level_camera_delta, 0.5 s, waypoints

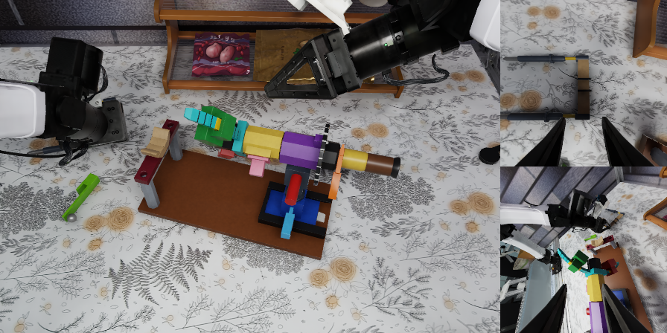R 43 332 365, -87 49 -2, 30 56 77, 49. L -254 545 475, -7 82 57, 98 -5 19, 53. Camera 590, 1 81 59, 100 -1 0

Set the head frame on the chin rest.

R500500500500500500500 L498516523503500500501
